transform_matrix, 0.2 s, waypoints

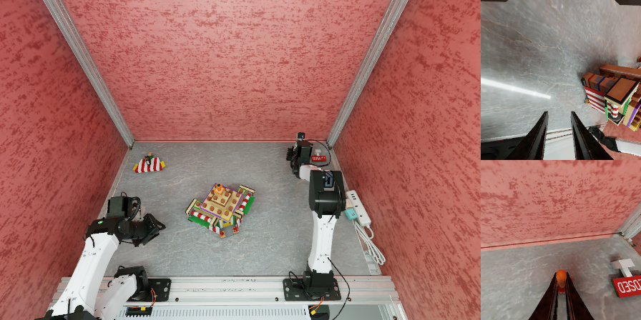R 625 -336 76, 91 -9 -41, -11 -99 -1, 10. L 183 257 99, 33 -39 -86, 48 -71 51, 33. Camera -122 -36 893, 63 -1 -77, -1 -100 1
right matrix: 0.411 -0.107 0.905 0.625 -0.054 -0.994 -0.093 -0.336 0.910 -0.010 -0.415 0.076; gripper: 0.010
left matrix: 0.809 0.483 0.334 0.183 0.585 -0.712 -0.389 0.257 0.050 0.510 -0.859 0.099; gripper: 0.033

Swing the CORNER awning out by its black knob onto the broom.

right matrix: 0.422 -0.105 0.900 0.623 -0.053 -0.994 -0.091 -0.336 0.905 -0.009 -0.426 0.073; gripper: 0.000
left matrix: 0.704 0.598 0.384 0.196 0.703 -0.508 -0.497 0.240 -0.102 0.620 -0.778 0.082; gripper: 0.032
